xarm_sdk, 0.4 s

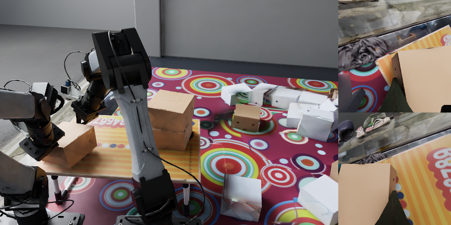R 347 145 70, -1 50 -86, 91 -36 -22, 0. L 216 205 55, 42 27 -87, 83 -50 24, 0. Camera -430 -195 579, 86 5 -50, 6 -100 0
right.set_servo_cartesian([346.8, 144.8, 69.7, -165.9, -27.0, 61.9])
right.set_gripper_position(0)
left.set_servo_cartesian([216.2, 205.1, 54.7, 164.3, -25.5, 65.9])
left.set_gripper_position(0)

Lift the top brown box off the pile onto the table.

right.set_servo_cartesian([338.8, 144.5, 46.7, -163.0, -25.8, 61.8])
left.set_servo_cartesian([215.2, 208.2, 50.7, 163.0, -26.1, 66.5])
